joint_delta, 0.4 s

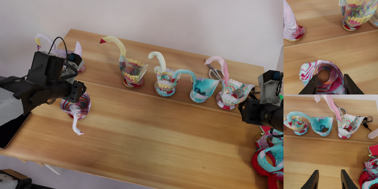R joints -5 73 74 -50 -6 -7, 349 -318 261, 66 6 -75, 9 -100 0, 39. L joints -10 73 52 -27 2 0, 350 241 169, 66 -16 -73, -20 -98 3, 45. Camera -3 -1 715, 57 2 -82, 18 -98 10

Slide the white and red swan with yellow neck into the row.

R500500500500500500501 L414617616388318244501
